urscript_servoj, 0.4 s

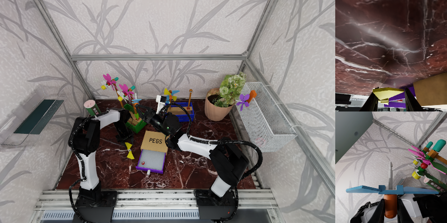R joints 47 94 57 57 -10 64, 318 77 378, 51 80 33, 57 -2 -82, 17. L joints -14 118 82 -70 16 -43, 292 185 44, -34 -21 -92, 52 -85 0, 34. Camera -134 -61 878, 65 0 -76, -1 -100 0
servoj([0.8225, 1.6414, 0.9874, 0.9986, -0.1790, 1.1256]) # right
rq_move(207) # right
servoj([-0.2381, 2.0661, 1.4389, -1.2294, 0.2846, -0.7535]) # left
rq_move(160) # left

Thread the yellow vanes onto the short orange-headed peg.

servoj([0.8691, 1.6123, 0.9684, 1.1882, -0.0466, 1.3357]) # right
rq_move(255) # right
rq_move(255) # left
